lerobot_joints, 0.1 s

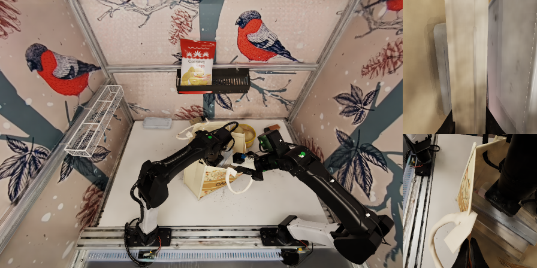R joints 33 68 77 -64 -32 -49, 189 -80 276, 10 70 -70, 99 -3 12, 5. L joints -48 111 105 -70 -10 -1, 307 16 165, 28 -4 -96, -69 -71 -17, 27. Camera -124 58 887, 64 1 -77, 0 -100 -1
{"right_j1.pos": 32.7, "right_j2.pos": 68.5, "right_j3.pos": 76.6, "right_j4.pos": -63.6, "right_j5.pos": -31.8, "right_j6.pos": -48.6, "right_grip.pos": 5, "left_j1.pos": -47.6, "left_j2.pos": 110.5, "left_j3.pos": 104.7, "left_j4.pos": -70.0, "left_j5.pos": -10.1, "left_j6.pos": -0.7, "left_grip.pos": 29}

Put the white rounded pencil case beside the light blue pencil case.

{"right_j1.pos": 32.7, "right_j2.pos": 68.5, "right_j3.pos": 76.6, "right_j4.pos": -63.6, "right_j5.pos": -31.8, "right_j6.pos": -48.6, "right_grip.pos": 0, "left_j1.pos": -47.3, "left_j2.pos": 109.3, "left_j3.pos": 103.7, "left_j4.pos": -69.4, "left_j5.pos": -8.9, "left_j6.pos": -0.1, "left_grip.pos": 23}
